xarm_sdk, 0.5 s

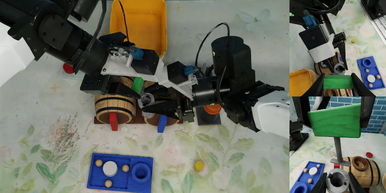R 293 0 173, -5 97 -22, 100 7 6, 35. L 283 19 260, -5 -68 -73, -93 29 -21, 44. Camera 11 4 730, 46 0 -89, 0 -100 0
right.set_servo_cartesian([292.9, -0.3, 173.0, 163.7, -76.7, 109.8])
right.set_gripper_position(324)
left.set_servo_cartesian([283.5, 18.9, 260.0, -163.8, -40.4, -118.1])
left.set_gripper_position(405)

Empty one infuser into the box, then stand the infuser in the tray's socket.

right.set_servo_cartesian([295.3, 2.0, 181.9, 152.2, -77.0, 121.6])
right.set_gripper_position(0)
left.set_servo_cartesian([286.9, 15.2, 262.0, -166.7, -41.9, -115.2])
left.set_gripper_position(0)
